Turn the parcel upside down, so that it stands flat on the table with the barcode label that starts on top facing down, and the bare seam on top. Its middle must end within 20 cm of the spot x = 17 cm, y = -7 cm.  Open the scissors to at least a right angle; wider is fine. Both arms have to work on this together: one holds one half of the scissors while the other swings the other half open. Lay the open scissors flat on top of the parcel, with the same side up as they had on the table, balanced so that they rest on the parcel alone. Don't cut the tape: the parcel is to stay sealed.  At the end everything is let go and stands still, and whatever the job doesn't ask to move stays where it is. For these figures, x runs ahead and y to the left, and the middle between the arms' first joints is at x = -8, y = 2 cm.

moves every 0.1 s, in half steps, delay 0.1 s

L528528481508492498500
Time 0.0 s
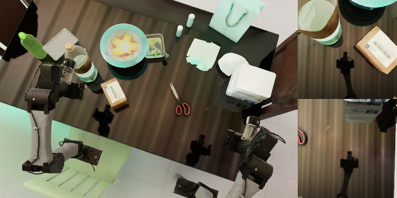C577 R588734269512589544596501472092 L419733322516588545595498470092

L557556463515486494500
L578574447523478492500
L574558456536468490500
L569550472543458486500
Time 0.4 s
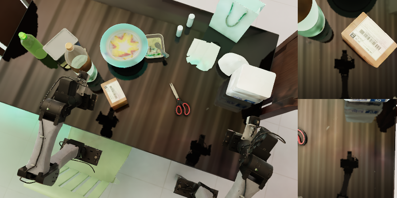C577 R588734269512589544596501472092 L430746312517588545595498468092

L567552481542452485500
L566554483543448482500
L564552484544446481500
L562550485545444478500
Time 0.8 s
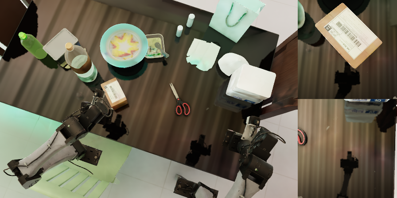C577 R588734269512589544596501472092 L445760302515581557597501474092

L564550484544444477500
L562560490546444476500
L560568493547446473500
L529568537545452474500
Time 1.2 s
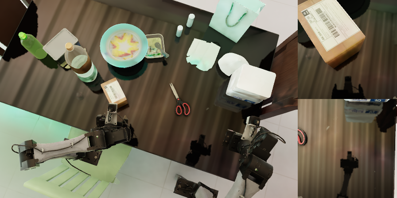C577 R588734269512589544596501472092 L458773295506571570599501490092

L504564577542458473500
L490530575533470476500
L499500550525482482500
L509480525519494488500
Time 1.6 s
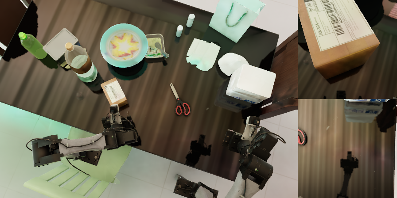C577 R588734269512589544596501472092 L459786301498562579599493508092

L501482515516496496500
L493486513513496502500
L488488511512496505500
L488492507510498506500
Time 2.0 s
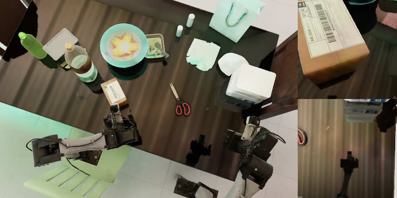C577 R588734269512589544596501472092 L461784303500559581599487509092

L490496503507498505500
L492498502
L496500500
L497502499
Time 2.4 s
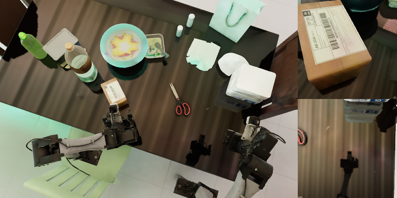C577 R588734269512589544596501472092 L460783304499555583599488510092

L499504498
L499504498
L499504498
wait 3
L498512510497496506500
L496524522495490512500
L494530532494484514500
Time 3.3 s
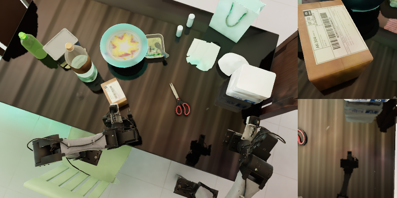C577 R588734269512589544596501472092 L460785304496555583599491510092

L499526541495482512500
L511516551497480506500
L517516557496480505500
L508516557499470498500
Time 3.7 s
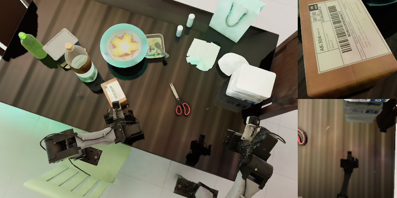C577 R588734269512589544596501472092 L457792310482557580598504520092

L499516550501466493500
L496510536503470489500
L490506528502476492500
L487504523502482495500
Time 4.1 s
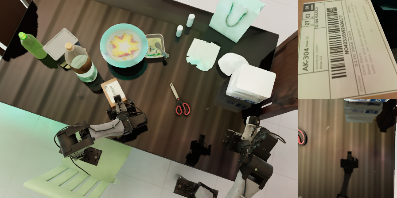C577 R588734269512589544596501472092 L457796317471557577594503534092

L488502524501486497500
L492502523501488497500
L496502522501490497500
L496504522501490497500
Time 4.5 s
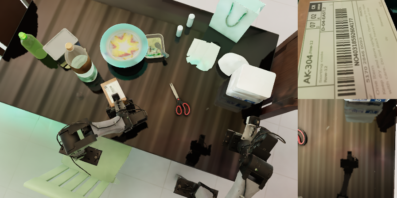C577 R588734269512589544596501472092 L455798319466557575592503539092

L496504522501490497500
L496502522503490496500
L500498518503492496500
L503496514503494496500
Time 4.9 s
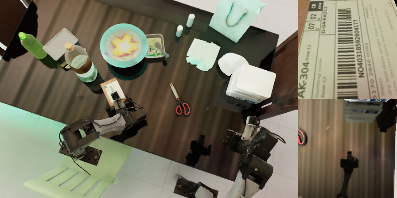C577 R588734269512589544596501472092 L454800321464557574591503542092

L504492512
L504492512
L504492512
L504492512
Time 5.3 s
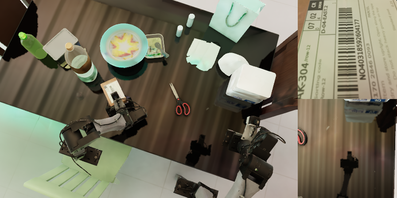C577 R588734269512589544596501472092 L453800321463557573590503543092

L503492510
L503494505
hold
hold
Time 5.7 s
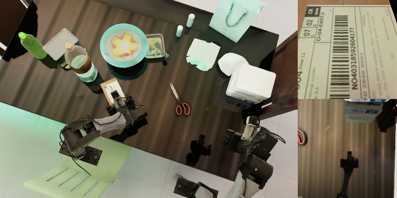C577 R588734269512589544596501472092 L454799323464557574590500544092

hold
L497500499498500501479
L497500499498500501480
L500500500500500500488
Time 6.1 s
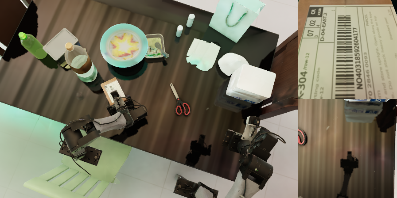C577 R588734269512589544596501472092 L454799322463557573590501544082

L500500500500502500492
L500500500500502500492
L500500500500500500492
L503466496487500493490
L506430494475500486490
L510420488462500479490
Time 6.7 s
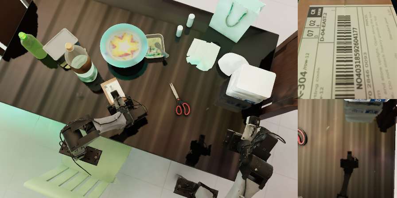C577 R588734269512589544596501472092 L454798323463559571589501545080

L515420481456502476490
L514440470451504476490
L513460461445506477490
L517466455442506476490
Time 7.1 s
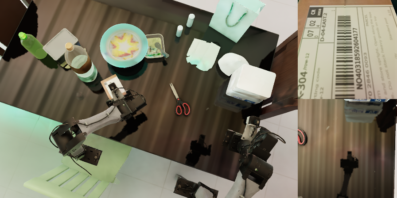C577 R588734269512589544596501472092 L457787323470576558588498547082

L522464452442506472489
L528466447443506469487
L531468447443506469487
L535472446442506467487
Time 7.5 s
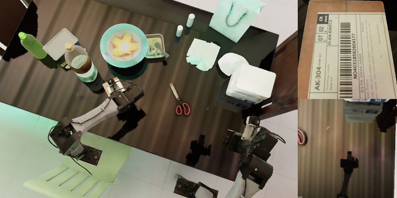C577 R588734269512589544596501472092 L459782320479590537587500549083

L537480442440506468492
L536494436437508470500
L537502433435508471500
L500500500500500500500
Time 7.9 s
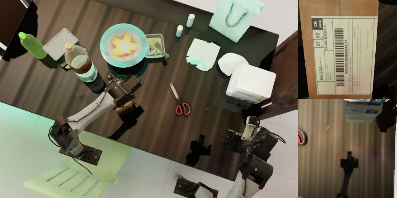C577 R588734269512589544596501472092 L463778317493598516587498549072

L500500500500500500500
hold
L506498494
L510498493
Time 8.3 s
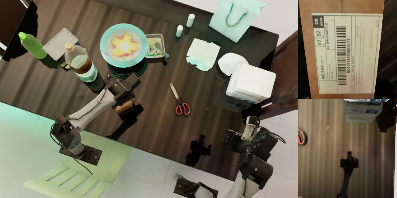C577 R588734269512589544596501472092 L462778317492599513587500549072

L516458471510512497520
L522416452523522497520
L526404434533530498511
L523404429540532495500
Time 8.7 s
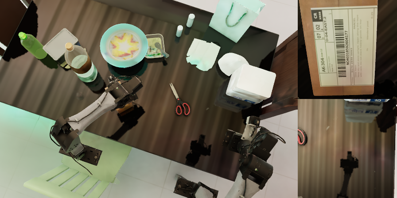C577 R588734269512589544596501472092 L465774314492598519590499543091

L515472433541530496500
L506544438538526503500
L509602445536524504500
L529616460538524496500
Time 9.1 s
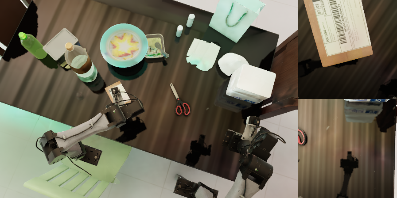C577 R588734269512589544596501472092 L465772301494593537597497524091

L537570485532514483500
L539520504524506476500
L540484515515500474500
L525484509509498479500
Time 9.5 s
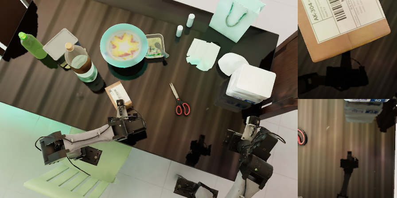C577 R588734269512589544596501472092 L467785296496588548599497514091

L515488503506498486500
L512490501504498486500
L506494499502500492500
hold
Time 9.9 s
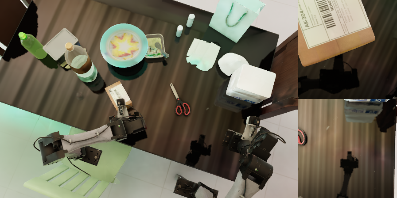C577 R588734269512589544596501472092 L469784297500586551598491515091

L499504498
L498504496
hold
hold
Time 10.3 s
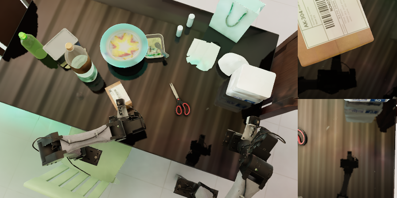C577 R588734269512589544596501472092 L469784297501586551598489515091

hold
L494512514498494505500
L487524532496486509500
L481536546494480514500
L482544555493478517500
L497538558493480513500
L512530561496480509500
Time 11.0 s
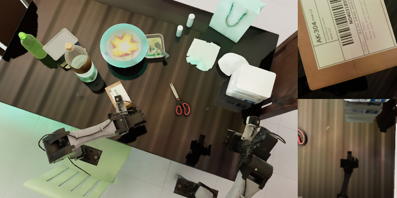C577 R588734269512589544596501472092 L465790303490587548597498525091

L509528559498476505500
L498528548501474502500
L490524537503474501500
L490520532503480501500
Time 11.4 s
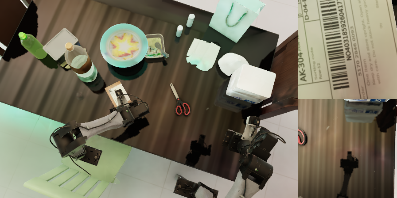C577 R588734269512589544596501472092 L464795310482587545593501536091

L493518529503484501500
L493516526501488502500
L493516524501490502500
L494516523501490502500
